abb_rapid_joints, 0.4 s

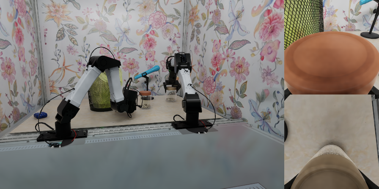R joints -11 140 132 -61 0 0, 551 -403 77, 35 -6 -94, -18 -98 0, 86. L joints -62 128 48 64 -65 -14, 336 4 47, 99 8 -12, 7 -100 -2, 86. Camera -796 123 331, 96 -20 -19, -21 -98 0
T_ROB_R: MoveAbsJ [-10.6,140.2,131.5,-60.6,-0.3,0.0], vmax, fine, tool0;
T_ROB_R: g_MoveTo 85.9;
T_ROB_L: MoveAbsJ [-61.7,127.8,48.5,63.9,-65.2,-13.5], vmax, fine, tool0;
T_ROB_L: g_MoveTo 86.1;

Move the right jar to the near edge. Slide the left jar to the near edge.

T_ROB_R: MoveAbsJ [-9.7,133.9,129.4,-64.7,-0.3,-0.2], vmax, fine, tool0;
T_ROB_R: g_MoveTo 70.6;
T_ROB_L: MoveAbsJ [-64.0,123.7,46.0,61.6,-65.8,-14.3], vmax, fine, tool0;
T_ROB_L: g_MoveTo 71.2;
